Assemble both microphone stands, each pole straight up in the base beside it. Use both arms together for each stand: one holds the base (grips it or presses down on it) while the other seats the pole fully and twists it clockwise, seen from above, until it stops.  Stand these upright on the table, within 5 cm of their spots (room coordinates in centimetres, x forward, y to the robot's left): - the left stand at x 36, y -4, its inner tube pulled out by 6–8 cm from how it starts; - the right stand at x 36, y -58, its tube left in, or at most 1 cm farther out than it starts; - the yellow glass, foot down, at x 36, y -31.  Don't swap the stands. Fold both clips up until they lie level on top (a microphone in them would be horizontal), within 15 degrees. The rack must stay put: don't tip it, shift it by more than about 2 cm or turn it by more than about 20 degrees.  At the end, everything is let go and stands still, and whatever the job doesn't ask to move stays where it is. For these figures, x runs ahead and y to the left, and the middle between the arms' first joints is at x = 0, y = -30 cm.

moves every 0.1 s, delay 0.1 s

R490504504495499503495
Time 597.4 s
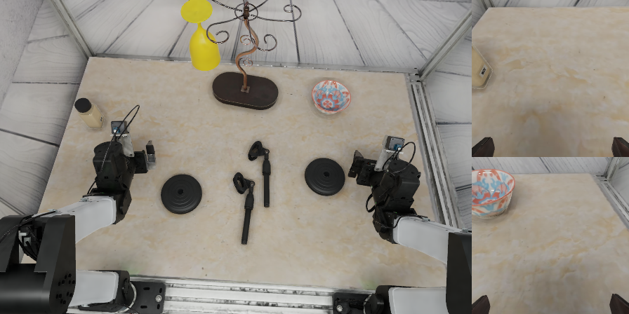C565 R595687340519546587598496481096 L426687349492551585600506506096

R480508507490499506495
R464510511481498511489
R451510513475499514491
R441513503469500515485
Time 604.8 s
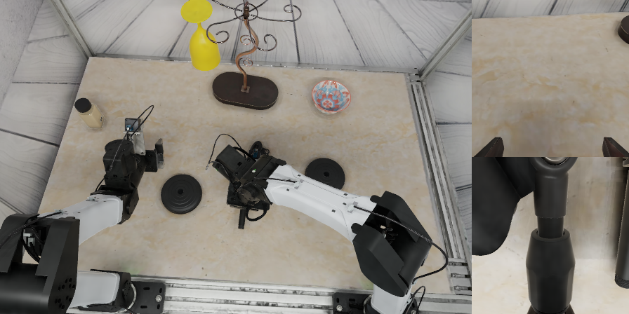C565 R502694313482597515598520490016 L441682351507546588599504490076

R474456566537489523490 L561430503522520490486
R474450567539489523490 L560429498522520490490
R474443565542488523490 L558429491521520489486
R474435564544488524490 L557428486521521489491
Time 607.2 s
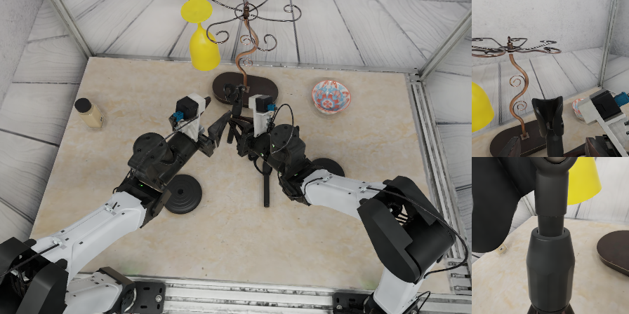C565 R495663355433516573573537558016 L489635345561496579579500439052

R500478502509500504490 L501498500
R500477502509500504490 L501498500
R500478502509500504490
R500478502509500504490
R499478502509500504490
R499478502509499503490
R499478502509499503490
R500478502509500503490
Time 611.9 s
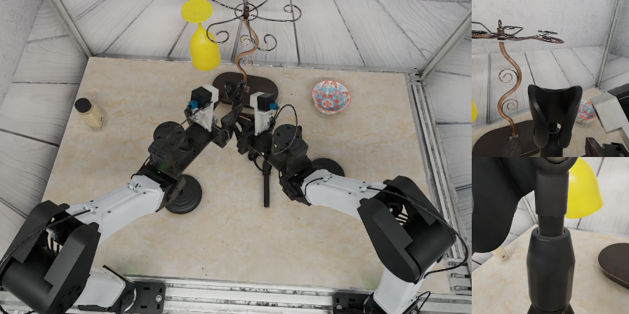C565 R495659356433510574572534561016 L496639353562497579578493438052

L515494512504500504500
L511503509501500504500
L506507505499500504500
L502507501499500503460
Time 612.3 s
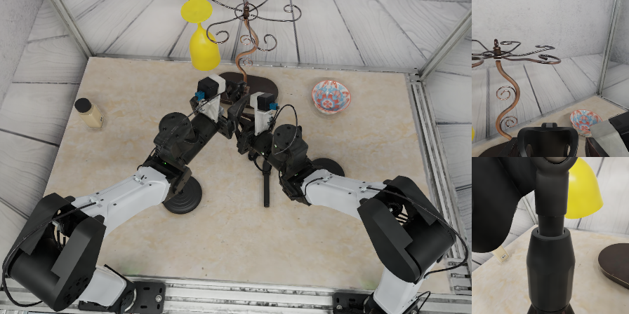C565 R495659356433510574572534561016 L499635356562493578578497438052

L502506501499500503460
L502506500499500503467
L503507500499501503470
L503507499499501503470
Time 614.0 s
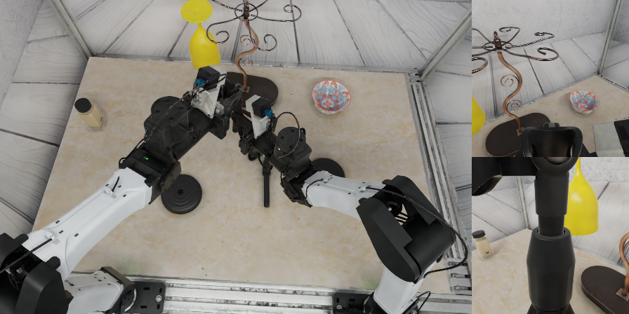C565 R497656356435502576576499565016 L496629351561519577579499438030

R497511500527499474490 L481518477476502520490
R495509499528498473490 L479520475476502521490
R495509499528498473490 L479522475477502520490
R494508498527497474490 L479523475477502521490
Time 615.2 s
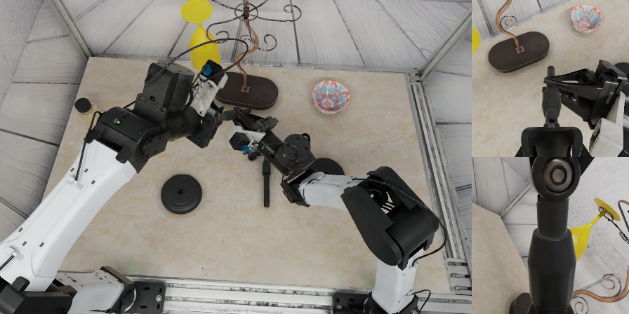C565 R496655355430489571554426541016 L487636339545570555579497438030

R498513502 L494511494496501505505
R498513502 L495509495497501504500
R498513502 L496508495497501504500
R498513502 L496508496497501504500
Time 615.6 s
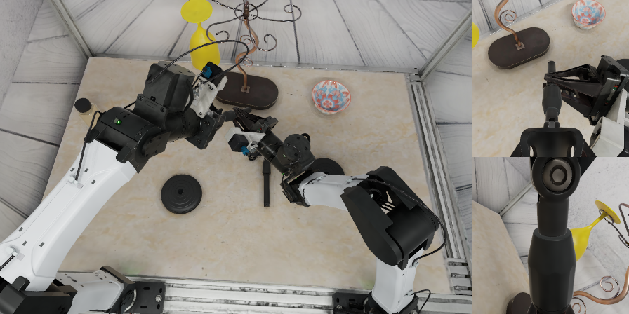C565 R496655355430489571552425540016 L486637339544571554579497439036

R498513502 L496508495497501503500
R498511502 L496508496497502503500
R498507502 L496507496497502503500
R499502501 L496507495497502503464
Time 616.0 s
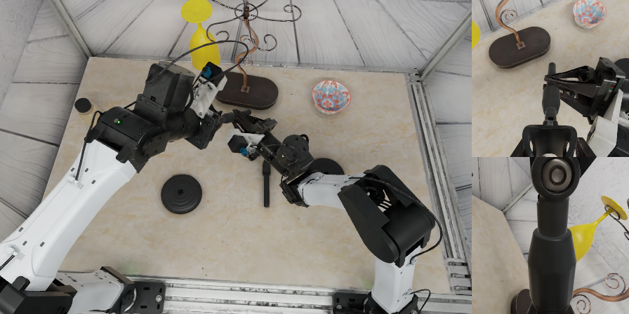C565 R496658355430491571551425541016 L486637339544572554579498439036

L497507495497502503464
L497507495497502503468
L497507495497502503468
L497507495497502503468
R502506503498501500490 L495503492497502503490
R505512506496503499490 L492498489498502502490
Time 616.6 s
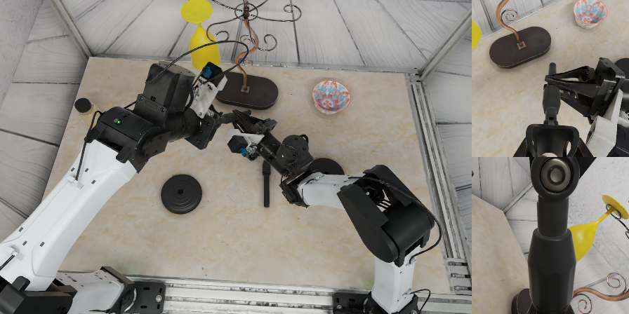C565 R496659355430491571551425541016 L486637339544572554579498439032

R506512506496503498490 L487490483498501502490
R506512506495504498490 L482483477
R505511506496503498490 L478475471
R505511505496503498490 L476472468
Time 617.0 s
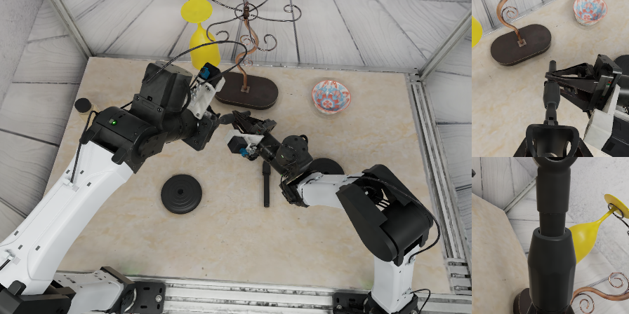C565 R496659355429491570551425542016 L483634336543573554579499439032

R505510505496503498490 L477474470
R504510505496503498490 L480478473
R502507503497502499490 L485486479
R500504502498501499490 L490492484
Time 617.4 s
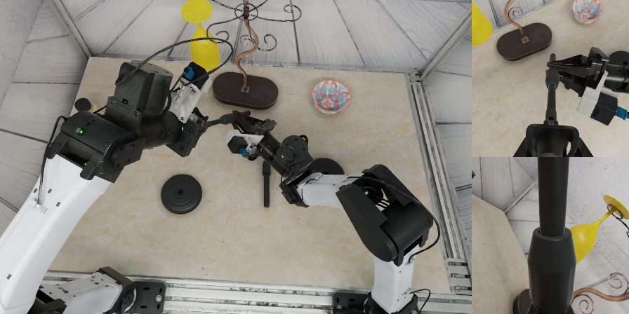C565 R496659355429491570551425542016 L478627330542573554579499439032

R499501501499501500490 L493497489498502501490
R499498501500500500490 L495499491497502501490
R500498501 L496500491497502501490
R500498501 L496500491498502501490
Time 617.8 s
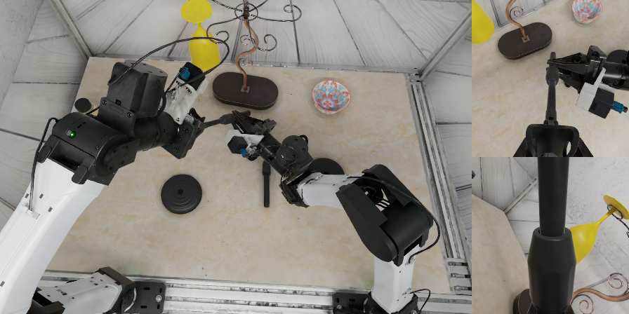C565 R496659355429491570551425542016 L478626329542573554579499439032

R500498502 L497501492
R500498502 L497501492
R500498502 L497501492
R500498502 L497501492
R500498502 L497501492
R500498501 L497501492
R500498502 L497501493
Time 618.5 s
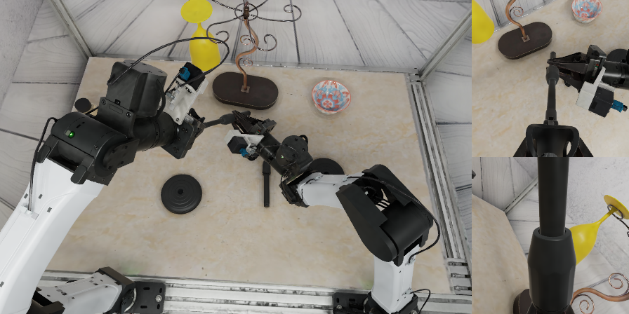C565 R496659355429491570551425542016 L478626329542573554579500438032

R501497502 L498501493
R501497502 L499501494
R501497502 L499501494
R501497502 L499501494
R501496502 L499501494
R501496502 L499501494
R500497501 L499501495
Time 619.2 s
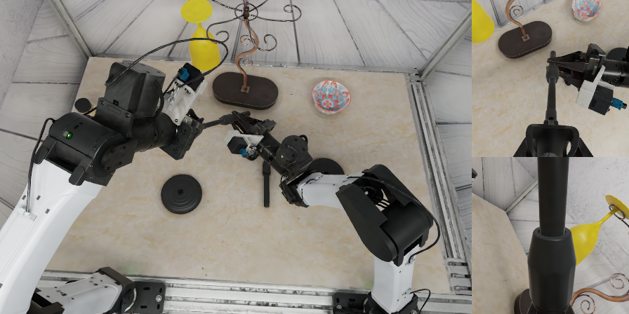C565 R495659355429492570551425542016 L477626328542573554579500438032

R500496501 L500502496
R501496502 L501502496
R501496502 L501502497
R501496502 L501502497
R501496502 L501502497
R501496502 L501502497
R501496502 L501503497
R501496502 L501503497
R501496502 L501503497
R502498503499502501490 L498498494
R503501503 L496495491
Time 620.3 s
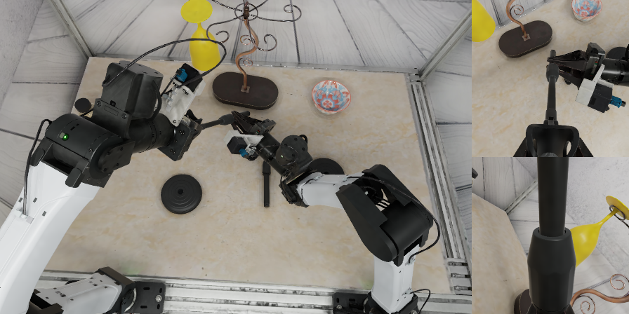C565 R495659355429491570550425542016 L476626328542573554579500438032

R503501503 L496495491
R503502502 L498498493
R501500501 L501501496
R501498500500501501490 L503503498
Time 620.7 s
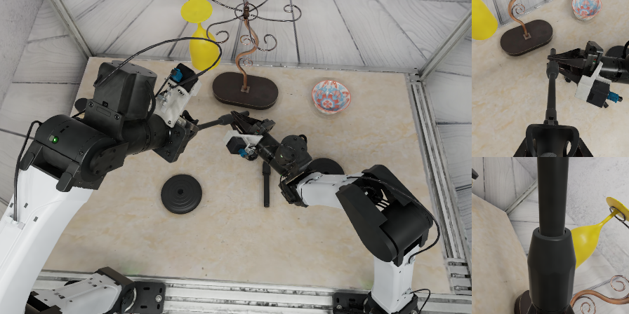C565 R495659355429491569550425542016 L475624326542573554579500439032

R501498501 L503503498
R502498501 L502503499
R502498501 L502503499
R502498501 L502503499
R502498501 L502503498
R502498501 L502503498
R502498501 L502503499
R501498501 L502503499
R501498501 L502503498
R501498501 L503503498
R502498501 L503503498
R502498501 L502503499
R502498501 L502503499
R502498501 L502503499
R501498501 L502503499
R501498501 L502503499
R501498501 L502503499
R501498501 L502503499
R501498501 L502503499
R501498500 L502503499
R501498500 L502503499
L502503499
R501498500 L502503499
L502503499
R501498501 L502503499
R501498501 L501503499498500500540
L502503499498500500540
L501503500499500500533
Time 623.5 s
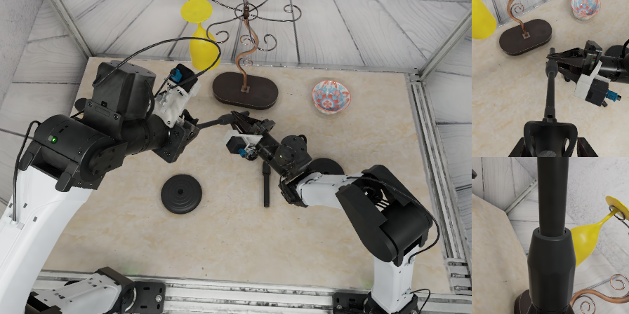C565 R495659356430491571552425542016 L475625325542574552578499438054

R497499497 L501499506
R496499495502496498490 L500497509503498500500
R496499495502496498490 L500497509504498500500
R496499495502496498490 L500496510504497500500
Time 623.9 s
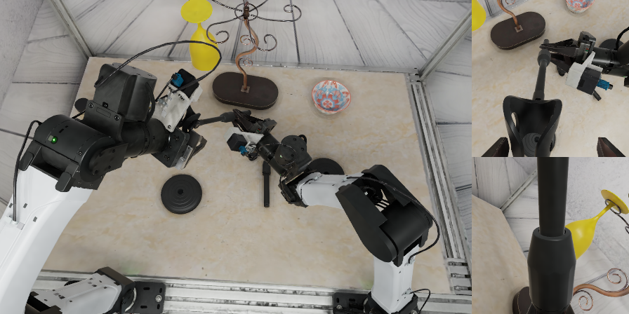C565 R496659356432491573554427542016 L475626323544576548577496436071

R496499495502496498490 L500496511505497500500
R496499495502496498490 L500496511505497500500
R496499496502497498490 L497491508505497500500
R497499497 L494487505505497500500
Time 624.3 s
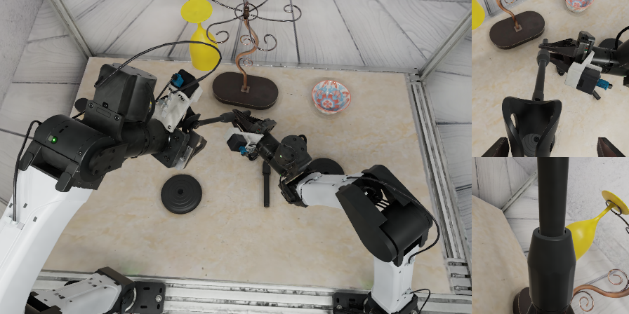C565 R496659356431491572553426542016 L475626323544576548577496436071

R498499498 L489478499505497500500
R499499498 L484468495506497499500
L480460490507497499500
L477459486506497500500
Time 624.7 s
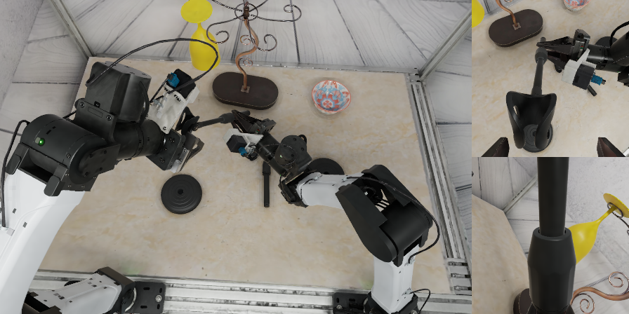C565 R495659356430491571552426542016 L473620319544576548577495436071

L479480489500494500500
L483502493493491500500
L483525495485484500496
L483535497479478498500
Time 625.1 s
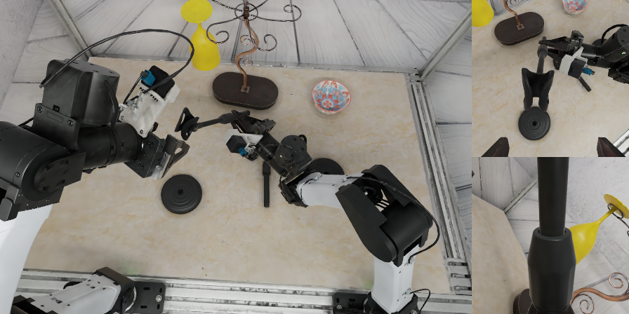C565 R495659356430491571552425542016 L468617314543578545580490440070

R494503498496496502490 L480537497477472496494
R488507497491493504490 L479534498478469495500
R481512493485486507490 L480531500480467494494
R477515491479481509490 L481530503481466493500
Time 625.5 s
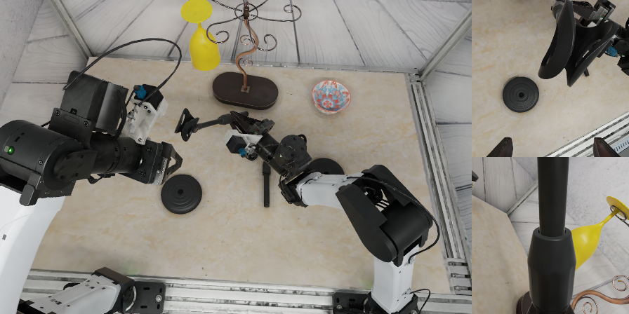C565 R494659355428492568551427545016 L463628310537586534590476463064

R477519486476476510490 L482530508481465493495
R477523482473472509490 L484530511481464493500
R480525478472470507490 L486532515481465493495
R482528475471468506490 L488536519481465494500
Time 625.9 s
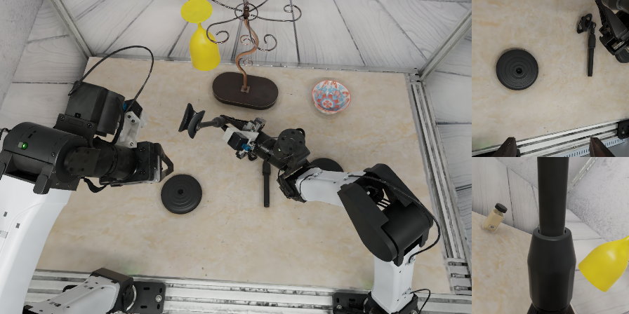C565 R488657350414493551545441567016 L458638308535591524593464501058

R480530469470467504490 L490541525480466495495
R477531464469466502490 L491543528480467496500
R469531457469467501490 L492547529479468498500
R463529453468467500490 L493551529478469499500
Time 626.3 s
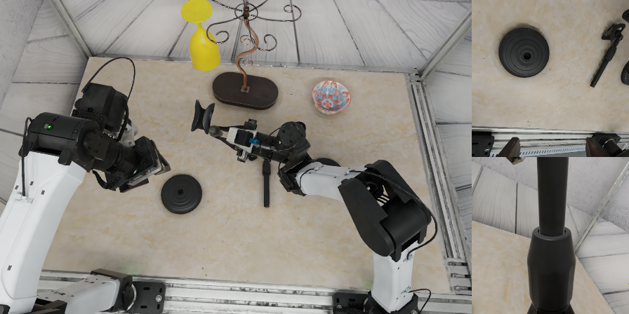C565 R483658341403495524524459588016 L456651311535593511585464539053

R452531449469471498490 L494556526476470501500
R442532445470473496490 L494561524475471502500
R441535448473480495490 L495565519474474504500
R444538454475485494490 L495567515473475505500
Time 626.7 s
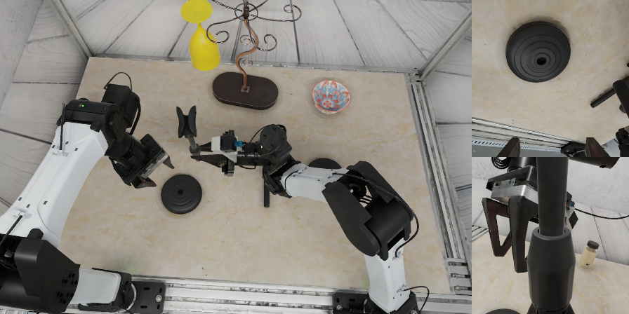C565 R467660323400495493494481598016 L455670317536593490567481572053

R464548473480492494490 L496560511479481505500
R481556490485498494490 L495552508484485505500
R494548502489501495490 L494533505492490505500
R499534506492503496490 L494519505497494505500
